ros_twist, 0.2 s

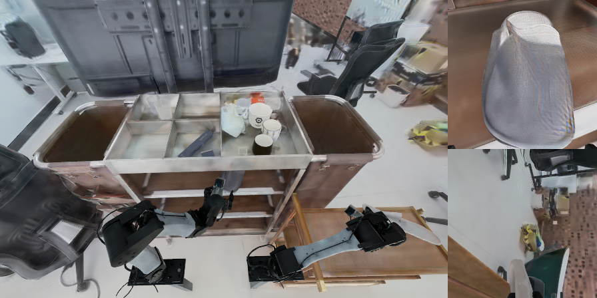R 243 -767 61, 85 -43 -31, 20 -28 94, 13. L 297 -33 211, 87 -32 -38, -35 -94 0, 85. Camera -107 -41 958, 66 0 -75, -2 -100 -2

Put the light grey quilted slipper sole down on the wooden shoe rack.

right_twist: {linear: {x: 0.001, y: -0.004, z: 0.002}, angular: {x: -0.01, y: 0.02, z: 0.00}}
right_gripper: {position: 0.000}
left_twist: {linear: {x: 0.000, y: 0.000, z: 0.000}, angular: {x: 0.00, y: 0.00, z: 0.00}}
left_gripper: {position: 0.085}
